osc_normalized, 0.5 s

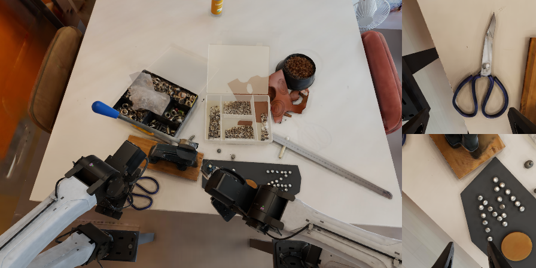R 155 -38 88, 24 26 -94, 70 -71 -2, 41. L 146 250 76, 1 11 -99, 96 -27 -2, 94. Camera 58 25 779, 38 1 -93, 5 -100 1

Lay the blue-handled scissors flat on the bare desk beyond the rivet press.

[0.406, -0.085, -0.020, -0.024, 0.034, -0.370, 0.15, 0.001, 0.004, 0.000, 0.000, -0.003, 0.005, -1.00]
